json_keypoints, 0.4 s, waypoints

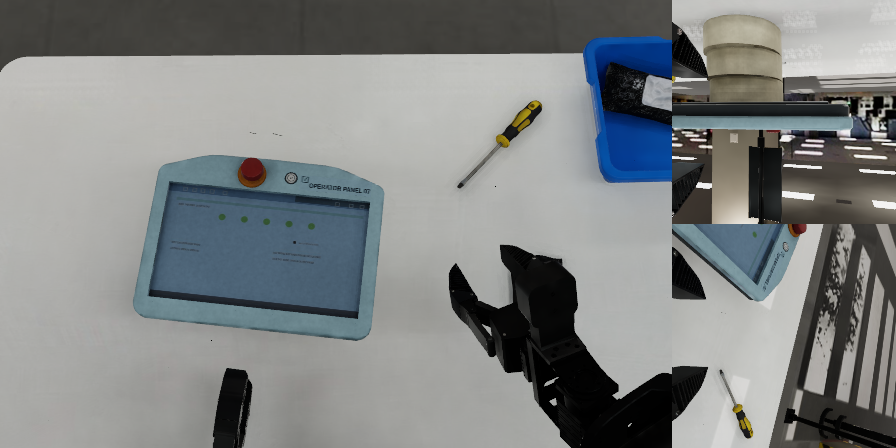R 417 -111 223, 77 31 -55, 38 -93 1, 55. L 306 175 131, 99 -13 1, -1 -3 100, 71. Camera 138 58 1154, 33 0 -94, 0 -100 0
{"right": {"points": [324.3, -147.6, 289.9, 403.0, -76.0, 222.9, 431.2, -145.4, 223.8]}, "left": {"points": [186.9, 190.7, 130.1, 305.4, 173.8, 176.5, 306.4, 176.6, 85.4]}}

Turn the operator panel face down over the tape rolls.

{"right": {"points": [327.9, -142.0, 288.0, 404.4, -70.3, 218.8, 432.8, -138.6, 219.1]}, "left": {"points": [186.6, 188.9, 123.9, 305.5, 173.7, 169.8, 305.8, 173.3, 78.9]}}
